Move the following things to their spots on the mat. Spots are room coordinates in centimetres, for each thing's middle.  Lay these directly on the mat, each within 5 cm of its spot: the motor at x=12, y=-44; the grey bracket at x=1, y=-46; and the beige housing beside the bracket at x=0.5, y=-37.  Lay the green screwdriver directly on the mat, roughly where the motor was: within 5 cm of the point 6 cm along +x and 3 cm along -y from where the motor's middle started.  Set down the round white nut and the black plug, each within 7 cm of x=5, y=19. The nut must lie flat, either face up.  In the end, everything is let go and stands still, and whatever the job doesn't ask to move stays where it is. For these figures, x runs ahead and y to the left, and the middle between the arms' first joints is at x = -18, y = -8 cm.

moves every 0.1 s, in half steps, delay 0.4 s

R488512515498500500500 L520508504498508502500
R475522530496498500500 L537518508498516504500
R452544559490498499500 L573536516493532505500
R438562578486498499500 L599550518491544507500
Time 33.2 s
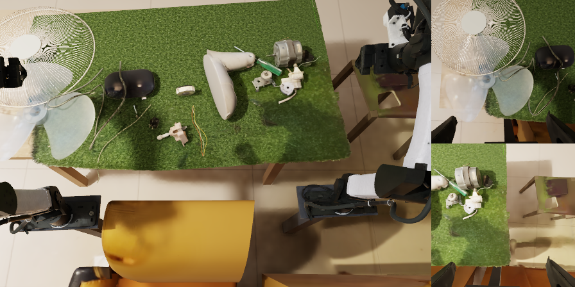C570 R596683369495589545600505501092 L377685363497586550600501505092

R424578595482500496500 L623558521491554511500
R417584602482502496500 L630564523490560515500
R415584608484502494500 L634572526490562517494
R416572616488504495500 L632576526490562519494
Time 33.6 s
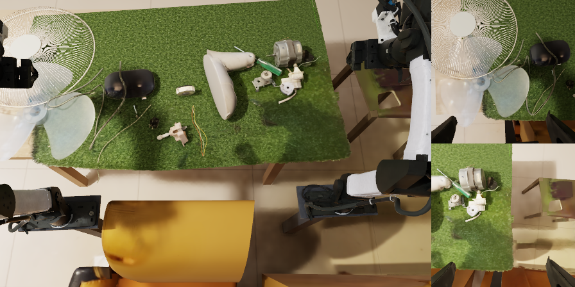C570 R590687375494590543600505505092 L385688365502587549600502493092

R418570616490504495500 L634576524492564519483
R418576616492502495500 L634574524496564520485
R429584601496502496500 L634576524498564522478
R441588588498502496500 L632578524498566522484
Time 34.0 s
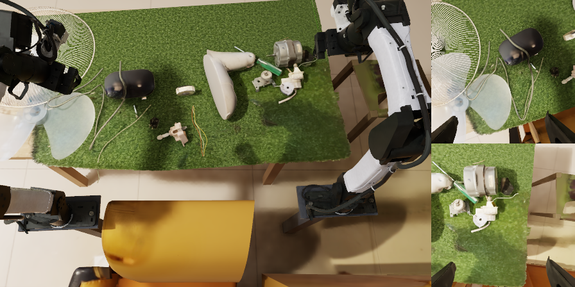C570 R574706395494596528600503508092 L413700370514590542589507456087

R465574563 L632576526502566522482
R481564546 L635566534506566519489
R491532525 L637560536511566515495
R495518506 L637564538511566513500
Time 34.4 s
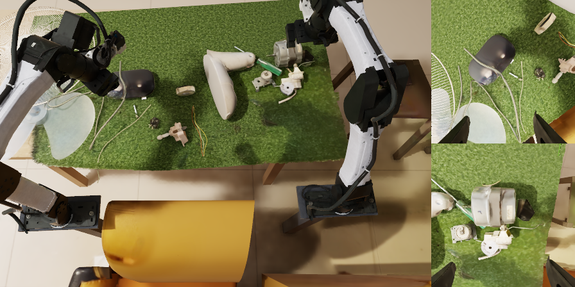C570 R562724411497598521600502509092 L437714373519592533567512427058

R496514502 L623574535509558513500
R496512502 L609580533509550511500
R496512502 L576576528507534507500
R496512502 L550570525506520505500
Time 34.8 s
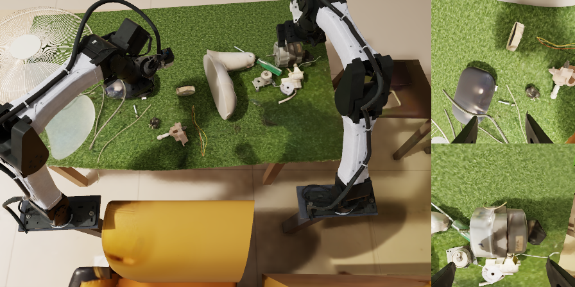C570 R560730417496597523600502508092 L457726377521594528542518411047

R496512502 L524538517504512502500
R496508500 L515516508504508500500
R496504500 L514500503504506498500
L510498501
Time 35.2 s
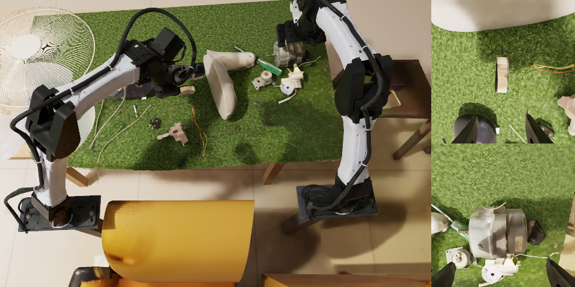C570 R560730417497597523600501508092 L473741381522594526520521404047

L508498499
L508498499
L508498499
L508498499
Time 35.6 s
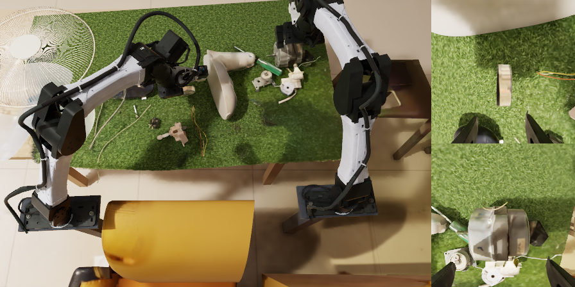C570 R559732417498597523600501508092 L474744383522594526517523404047

L506498501
L504498502
hold
hold
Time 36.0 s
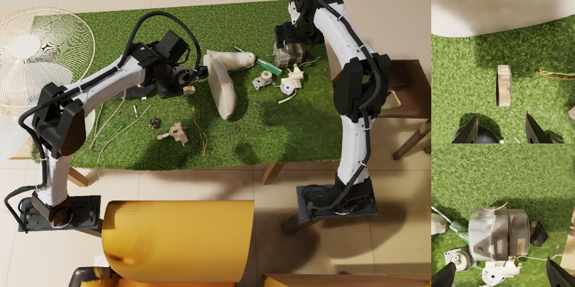C570 R559732417498597523600500508092 L475744383522594526516523404047

hold
hold
hold
hold
hold
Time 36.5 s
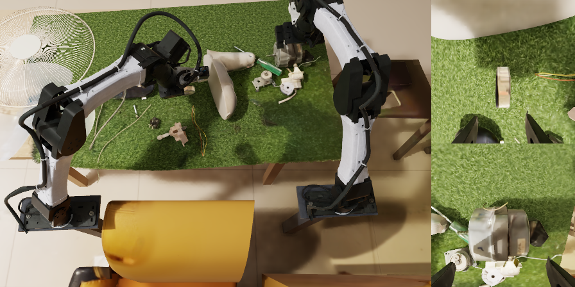C570 R559732417498597523600500508092 L475744383523594527516524404047

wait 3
R500506502 L504502498499496510500
R502514504 L508504497498494518500
R501520506 L512508497498492522500
R501522506 L514508499498490520500
R501526506 L508514505499492514500
R504526504 L501518508501492506500
R504532504 L495528508502494504500
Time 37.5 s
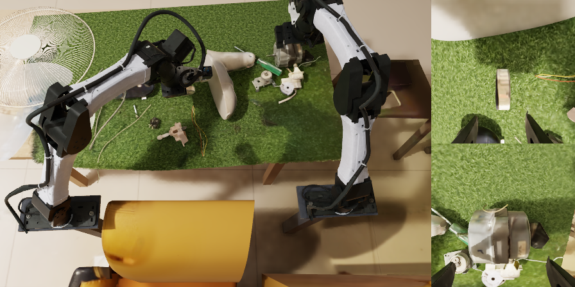C570 R559733417497597524600501508092 L477744382517595525514523404047

R503538508 L495534508500494504500
R503542508 L491548505497496506500
R503544508 L489560505495496506500
R504530504 L488548501495496506489
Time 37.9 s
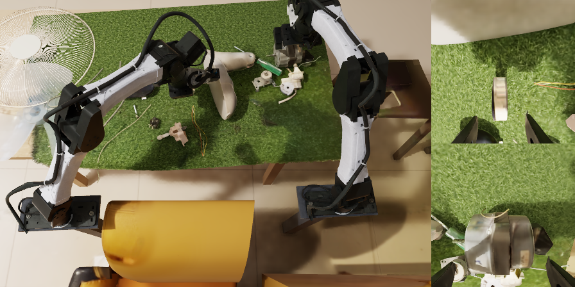C570 R559737419497597524600501508092 L480746384512596526515524404047

R506516501 L483534492493496505489
R506506501 L481524492495496506495
R506502501 L481520492495496506500
R506502501 L481518492495496506500
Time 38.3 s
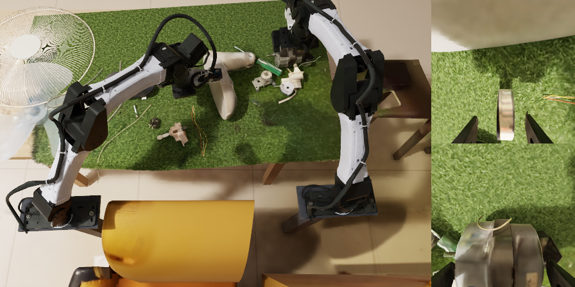C570 R558743420498597523600501508092 L481751386513595527515525404041

R506502501 L481516494495496506500
R506500503500500500491 L484512496496496504491
R504500502500500500491 L490506497498496502491
R502500502500498500495 L494504497
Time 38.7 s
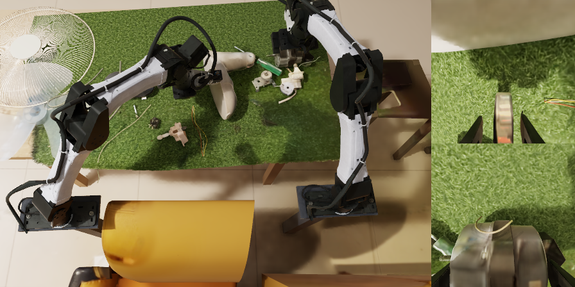C570 R559744420498597523600501508092 L481753386512596526515525404037

L496502498
hold
hold
R500500500500500502460 L500496500500500500472
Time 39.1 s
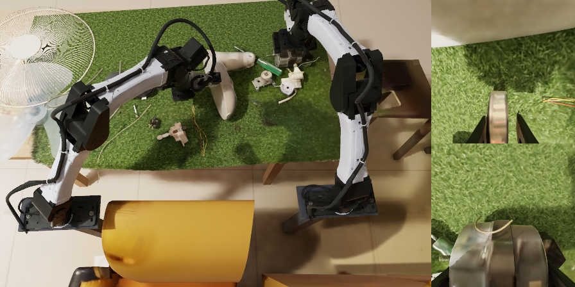C570 R559744420498597523600500508084 L480755384510596525516523404028

R500498500500500502460 L500496500500502500472
R500498500500500502460 L500496500500502500482
R500498502500500500460 L500498500500502500482
R500498502500500500460 L500498500500502500482
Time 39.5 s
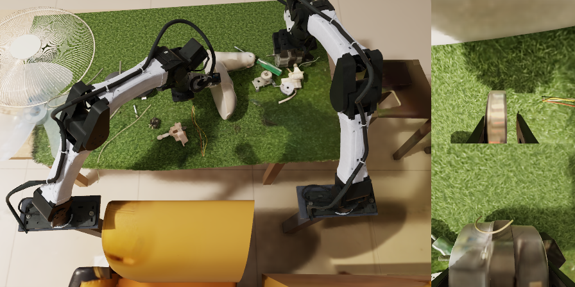C570 R558744420498597523600500509074 L479755385510596525516523404019

hold
hold
hold
hold
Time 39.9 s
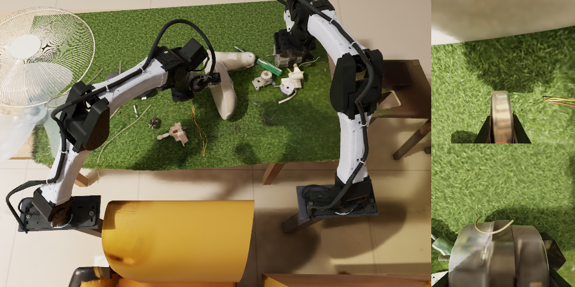C570 R559744420498597523600500509075 L479755385510596525516524404019

hold
hold
hold
hold
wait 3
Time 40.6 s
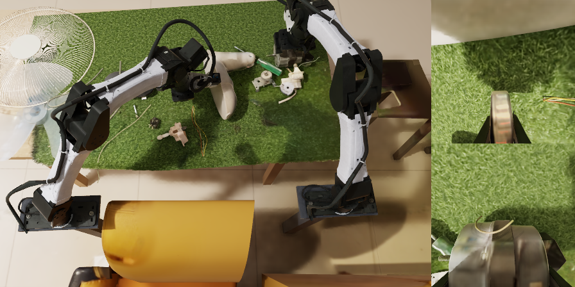C570 R559744420498597522600500509075 L479755385510596525515524404019

hold
R505486515 L502476502
R509472527502500500490 L504456502
R514454540506500503490 L502436498506498499490
R519438552512500503490 L500426496513498495490
R520412542518498502490 L476430463520498500490
R521386528524496500490 L452426439526496505490
R517358492528488499490 L435434409535494508490
R513330471537482496490 L427448392541494510490
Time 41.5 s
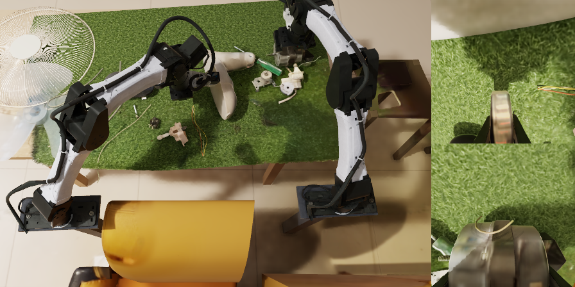C570 R559744421498599517600500510075 L478752383507597523515522404019

R514318445539476496490 L414470381543492514490
R520308428539472494490 L407480386545490515490
R521326410536466498490 L403492391547488513490
R525354396534462500490 L400500395549488509490
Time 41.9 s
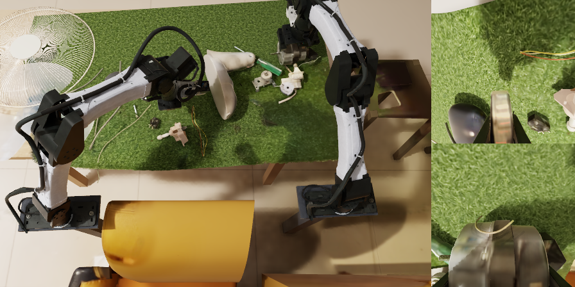C570 R562743421499599514599499514075 L467744369503593536513535407019

R523400378526460503490 L403508404552488507490
R519434371519458506490 L405512410552486503490
R516464381515460512490 L415516427550486501490
R515482391515462514490 L422516442549486495490
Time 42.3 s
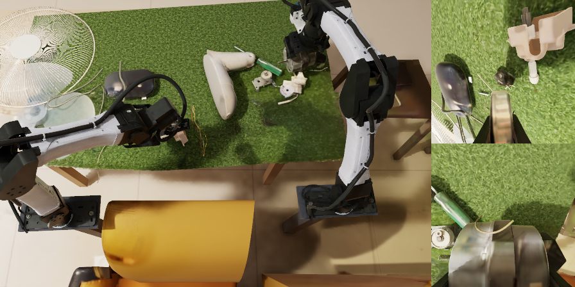C570 R566731405499599517596496529075 L450745347495585553508553416019

R508494418517468514490 L438516474541486492490
R502502438519472514490 L452518499535488490490
R495508467521480514490 L471516529525490489490
R493510487521488512490 L483520545519494492490
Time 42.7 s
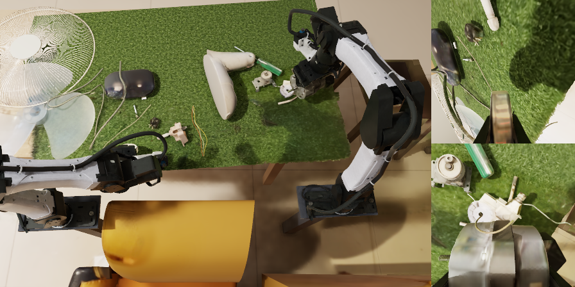C570 R569733384495599512589499545075 L437750333490573567503568427019

R490500501519492510490 L485514547512498499490
R489498507517496510490 L482512538507502509490
R490496501511496509490 L484508522505504513490
R490496497509498509490 L489504511503504510490
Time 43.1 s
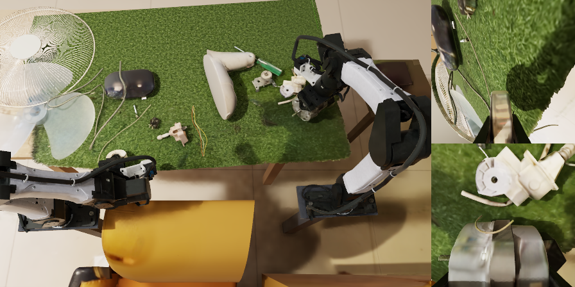C570 R572743373490599510583503555075 L430755332490564576511577437019

R490494497507498507490 L489504505503502508490
R490494497507498507490 L490504503503500506490
R490494497507498507518 L490504503502498504518
R490494497507498507518 L490504503502498504518
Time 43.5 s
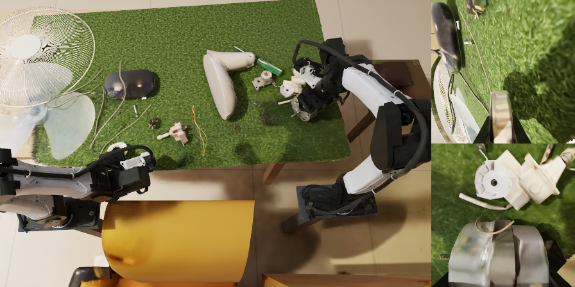C570 R572744373489598515582501557075 L429757338490562578511578439019

R492494497504498504516 L492504503502498502515
R497498486
R501502488
R503502488
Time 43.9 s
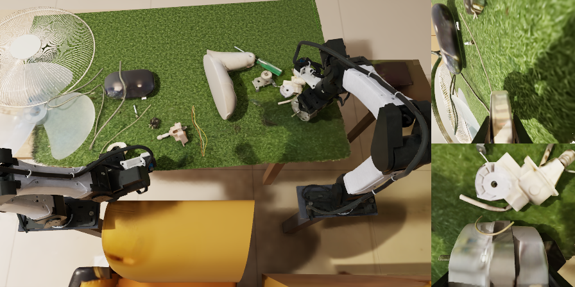C570 R571744374487598517582501557083 L429757338490562578509579439028

R503494492 L501498494
R505484494 L501498486
R506468499 L505498472
R506454505 L514496463
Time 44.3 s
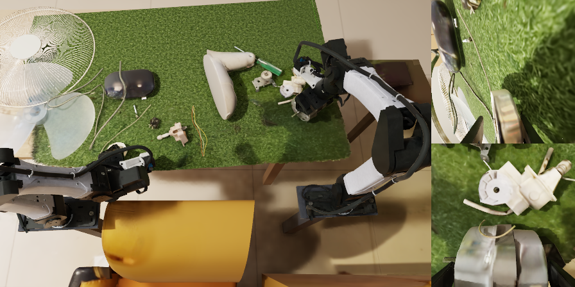C570 R571743374485597518582502557091 L428758338489561578509579439036

R505438513508500501500 L522494458503498490500
R505428515510502503500 L531490457504496484500
R504444519510502503500 L532476459504496482500
R502464520508502503500 L532464463504494480500
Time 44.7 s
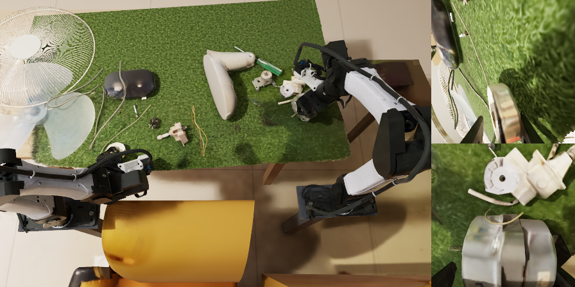C570 R571742371486598515582503558091 L426758335486561578505579439036

R502482520 L531470475502494480500
R502486516 L529482487502494478500
R502486518 L523490492500496484500
R502486518 L521492492499498488500
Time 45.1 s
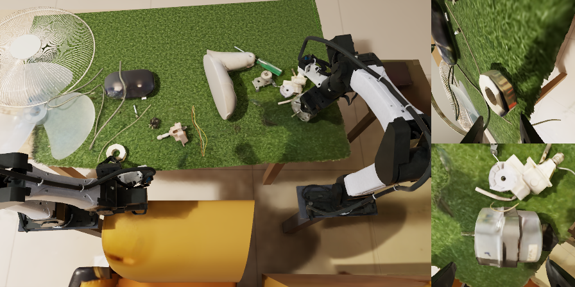C570 R572734370485598516582503557091 L426756328484560578501580439036

R503492514 L521492492499500490500
R501500506 L521492492499502492500
R502504502 L515494493499502494500
R500504502 L508496497
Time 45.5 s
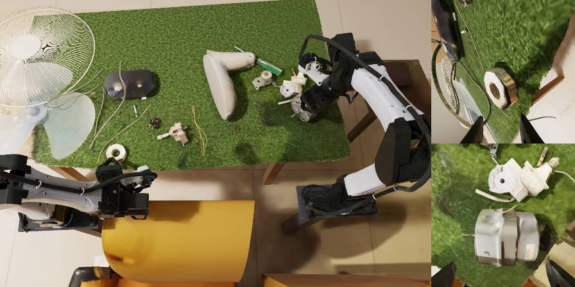C570 R572732371485597517582502557091 L427755327485560579507580441036

R500504502 L504498496
L504498498
hold
hold
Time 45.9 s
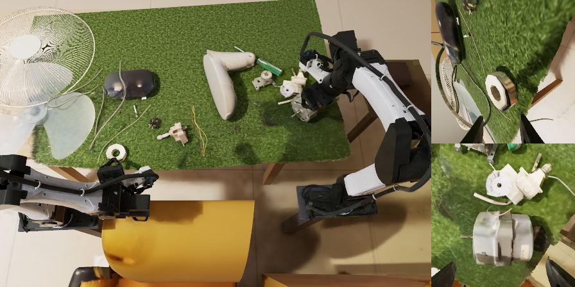C570 R572732372485597518582502557091 L429754327487560579509580441036

hold
hold
hold
R495496512496512498500
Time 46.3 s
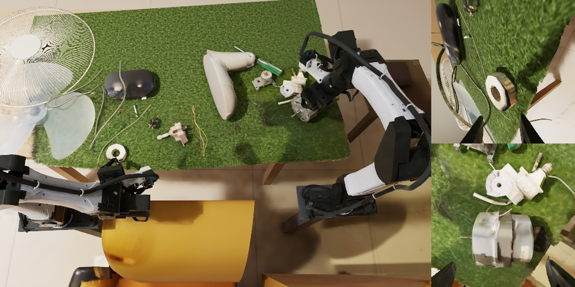C570 R572732372485597518582502557091 L430754326488560579510580440036

R490492521492526497500
R486496543485552492496
R482500556479570490500
R480512572475584487478
R484518579475592485480
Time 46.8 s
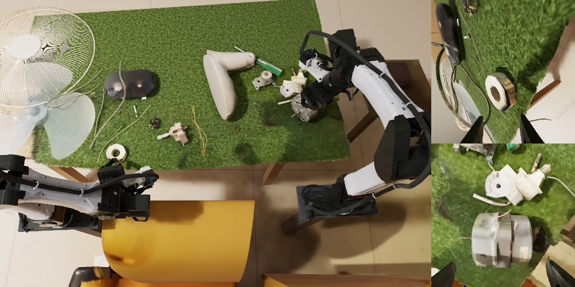C570 R572732374486598516584504553091 L430754326488561579510580440036

R486528573479586486488
R487534565483578488500
R492550537489556491500
R496562522495536491500
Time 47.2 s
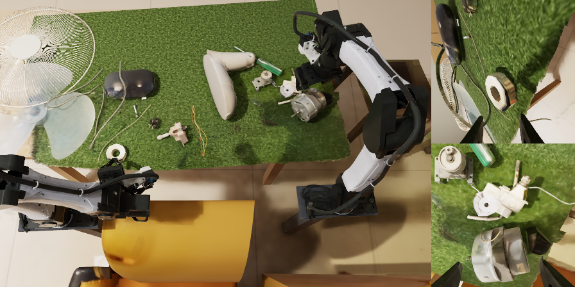C570 R569732384493600507596506526074 L430754326488561579510580440036

R498560504497520492500
R501560494497510492500
R502560482493506491500
R502558480493502493500
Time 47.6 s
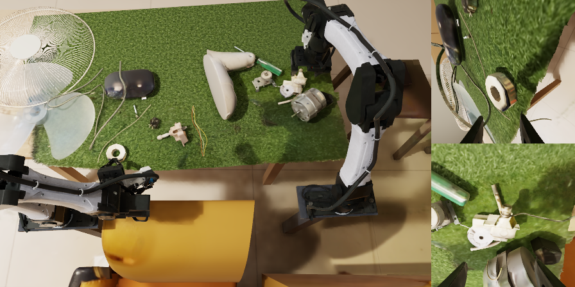C570 R567739395497600498599503489067 L430754326488561579509580440036

R502552482493502493500
R500544482495500493500
R502534482495500493490
R502526480495500493490
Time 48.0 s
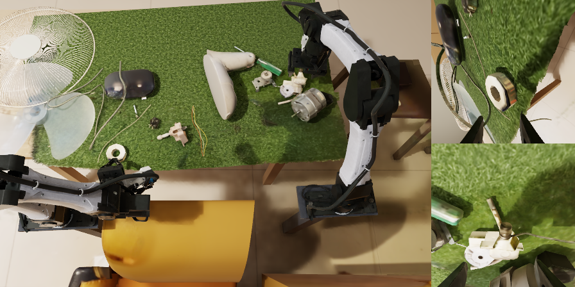C570 R567746397497600499599503485067 L430754326488561579509580440036

R500522482495500493494
R502522482495500493500
R500520484495500493500
R500520484495500493500
